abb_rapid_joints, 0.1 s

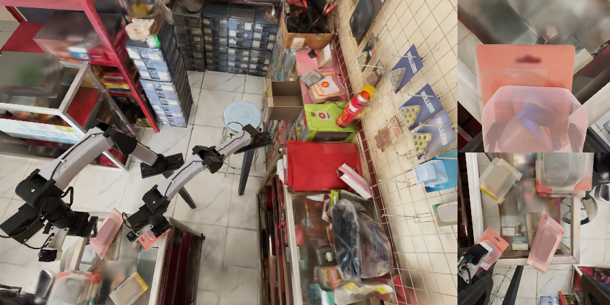R joints -46 99 110 -83 -8 -25, 273 -480 535, 31 -11 -94, -35 -94 0, 92. L joints -62 159 156 -66 0 -1, 281 -300 314, 16 -31 -94, -88 -47 0, 73. Camera 466 -26 1313, -39 11 -91, 28 96 0
T_ROB_R: MoveAbsJ [-46.2,99.5,110.2,-82.6,-7.8,-24.7], vmax, fine, tool0;
T_ROB_R: g_MoveTo 92.0;
T_ROB_L: MoveAbsJ [-61.8,158.6,155.6,-65.9,0.3,-0.6], vmax, fine, tool0;
T_ROB_L: g_MoveTo 73.2;

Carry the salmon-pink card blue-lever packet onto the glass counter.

T_ROB_L: MoveAbsJ [-61.7,157.9,154.5,-65.3,0.5,-0.6], vmax, fine, tool0;
T_ROB_L: g_MoveTo 67.9;
